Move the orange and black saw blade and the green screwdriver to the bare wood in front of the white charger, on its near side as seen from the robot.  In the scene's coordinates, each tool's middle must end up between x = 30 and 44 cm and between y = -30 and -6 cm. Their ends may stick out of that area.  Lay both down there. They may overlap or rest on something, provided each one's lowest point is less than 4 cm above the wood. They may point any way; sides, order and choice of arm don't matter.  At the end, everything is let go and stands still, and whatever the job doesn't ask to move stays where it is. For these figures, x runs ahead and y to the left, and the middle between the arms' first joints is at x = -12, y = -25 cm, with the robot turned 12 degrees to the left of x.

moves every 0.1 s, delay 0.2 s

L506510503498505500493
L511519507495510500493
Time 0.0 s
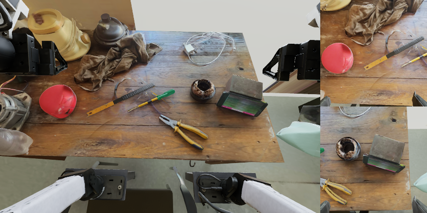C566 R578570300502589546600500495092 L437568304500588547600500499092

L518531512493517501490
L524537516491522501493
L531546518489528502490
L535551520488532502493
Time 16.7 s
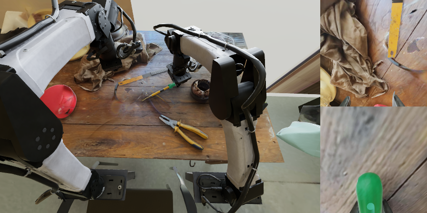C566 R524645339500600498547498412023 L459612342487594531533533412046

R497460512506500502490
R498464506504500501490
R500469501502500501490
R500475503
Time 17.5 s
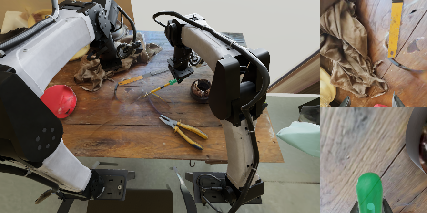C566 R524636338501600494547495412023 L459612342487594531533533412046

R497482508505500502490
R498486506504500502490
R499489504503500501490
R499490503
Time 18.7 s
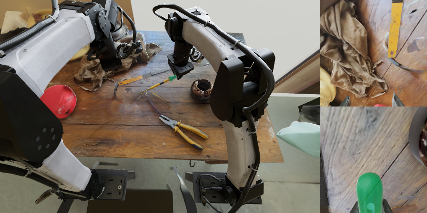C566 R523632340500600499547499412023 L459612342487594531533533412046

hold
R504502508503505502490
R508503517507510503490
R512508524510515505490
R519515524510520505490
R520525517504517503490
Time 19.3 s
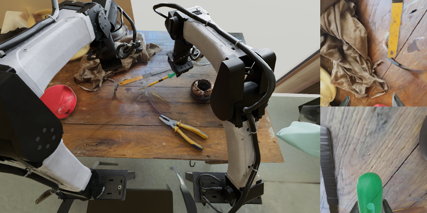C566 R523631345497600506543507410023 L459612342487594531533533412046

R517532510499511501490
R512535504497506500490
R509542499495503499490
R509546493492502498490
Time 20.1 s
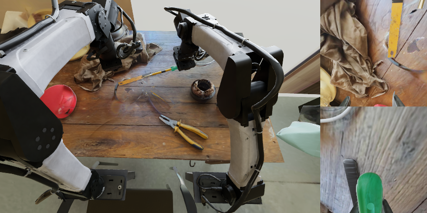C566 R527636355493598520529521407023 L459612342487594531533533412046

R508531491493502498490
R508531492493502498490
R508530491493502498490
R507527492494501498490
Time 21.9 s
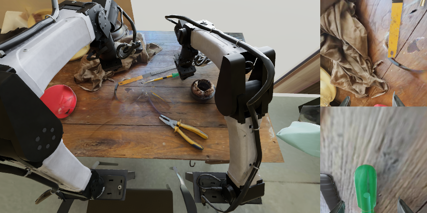C566 R529641352496599512527512405058 L459612342487594531533533412046

R503455489
R503441489505500501500
R503437490507500502500
R502442492507500502500
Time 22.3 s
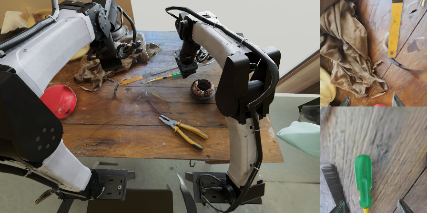C566 R530634349497600508527509404058 L459612342487594531533533412046

R501459497506500502500
R500472501505500502500
R499478504505500501500
R499479504505500501500
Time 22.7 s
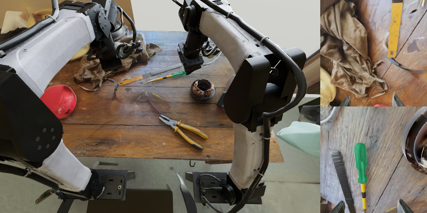C566 R531623345496599510527511404058 L459612342487594531533533412046

R499479504505500502500
R499479504505500502500
R499481504505500501500
R499485503504500501500
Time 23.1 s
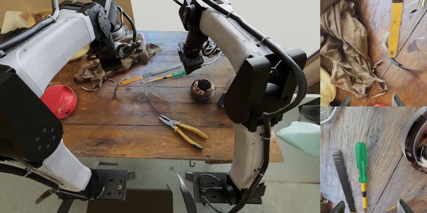C566 R531622345496599511527511404058 L459612342487594531533533412046

R500492501
hold
R500502499
R500502500
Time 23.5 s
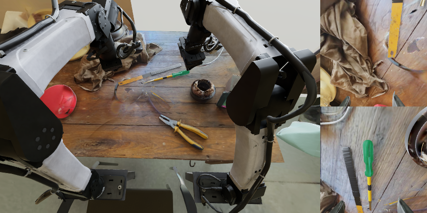C566 R531617346495599515527516405058 L459612342487594531533533412046

R500502500
R500502500
hold
hold
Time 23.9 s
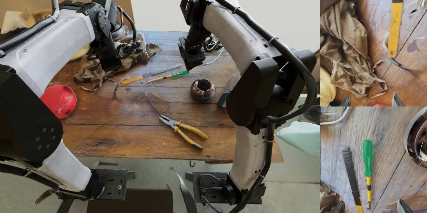C566 R531617346495599515527516405058 L459612342487594531533533412046

hold
hold
hold
hold
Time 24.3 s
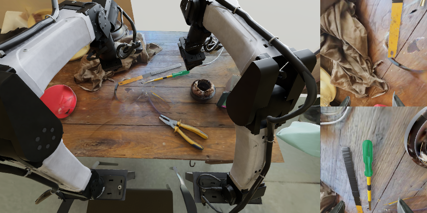C566 R531617346495599515527516405058 L459612342487594531533533412046

hold
R500502500
R500502500
hold
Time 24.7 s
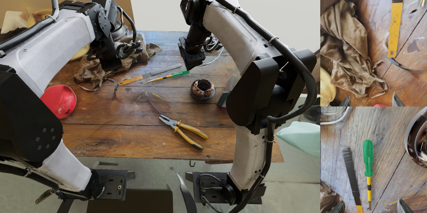C566 R531617346495599515527516405058 L459612342487594531533533412046

done
